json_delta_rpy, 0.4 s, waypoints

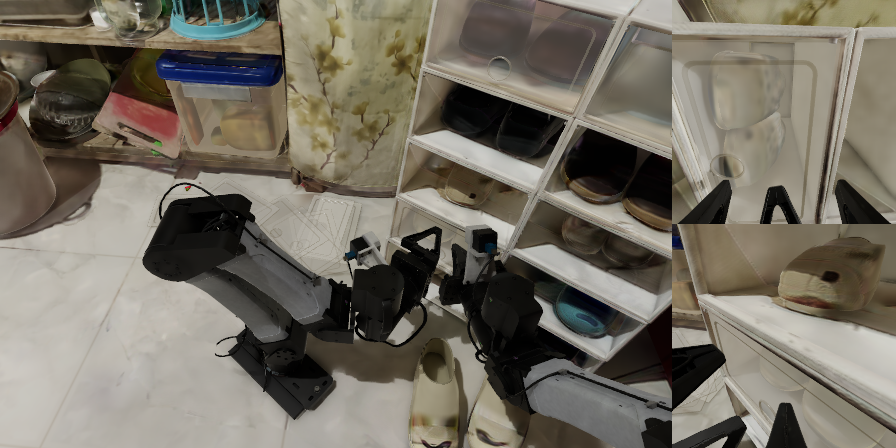R 296 162 193, 64 76 -12, 76 -64 0, 0. L 268 197 200, 99 11 1, -1 -3 100, 76. Camera -196 5 786, 50 45 -74, 67 -74 0

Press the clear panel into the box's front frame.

{"right": {"position": {"x": 8.2, "y": -4.8, "z": -0.9}, "rotation": {"roll": -0.4, "pitch": 0.0, "yaw": -2.0}}, "left": {"position": {"x": 1.1, "y": -1.5, "z": 3.6}, "rotation": {"roll": -0.4, "pitch": -0.3, "yaw": 0.0}}}
